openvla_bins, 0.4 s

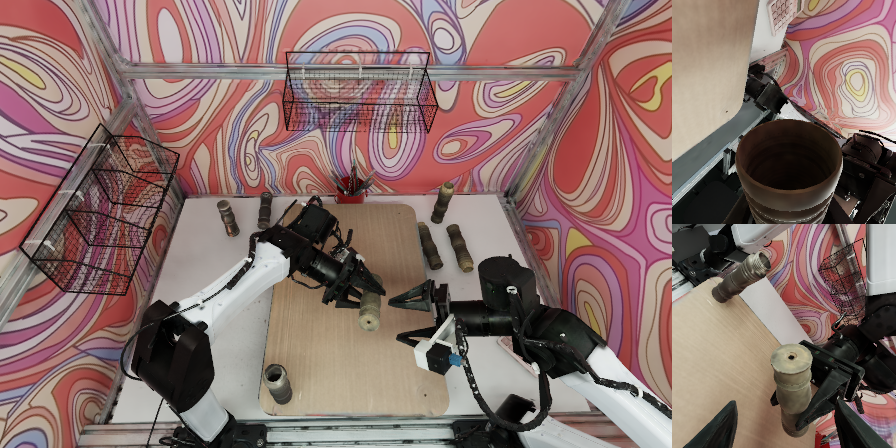R 113 169 615, -91 13 39, -24 -93 -27, 70. L 76 147 696, 86 51 7, 49 -77 -41, 36. Camera 894, 1 -63 -78

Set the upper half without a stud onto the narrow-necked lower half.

127 128 130 125 129 128 199 128 128 128 127 128 128 84
